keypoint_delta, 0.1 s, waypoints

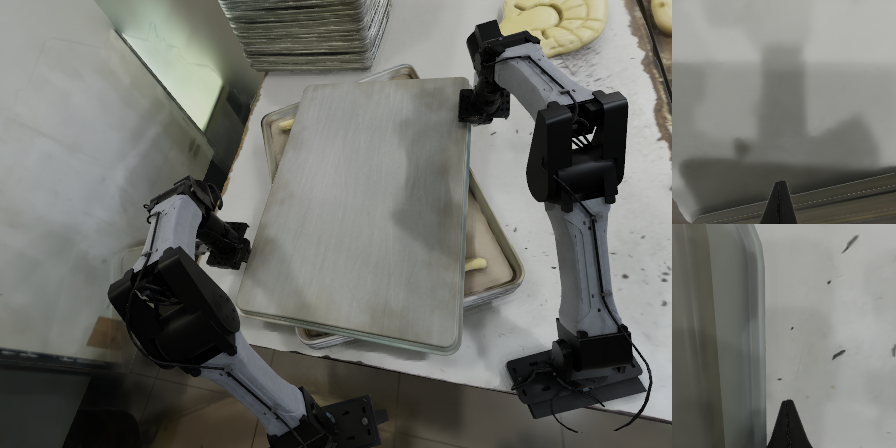R 184 662 597, -4 96 29, 98 10 -17, 0. L -374 662 296, 3 100 -4, 20 3 98, 0. Camera 732, -21 86 47, 97 24 0

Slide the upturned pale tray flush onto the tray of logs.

R491495457509511450509508449 L497498493498500498497500498
